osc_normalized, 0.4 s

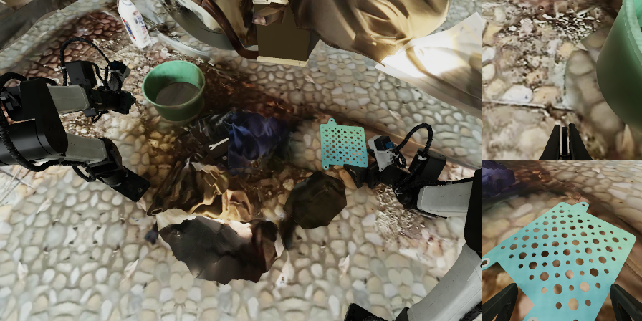R 416 -196 12, 40 79 -46, 89 -45 0, 94. L 231 535 54, 69 11 -71, 18 -98 1, 9. Camera -86 -83 718, 40 25 -88, 50 -86 -2

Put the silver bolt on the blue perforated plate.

[0.008, 0.079, -0.004, -0.011, -0.001, 0.006, -0.99, 0.000, 0.000, 0.000, 0.000, 0.000, 0.000, 0.86]
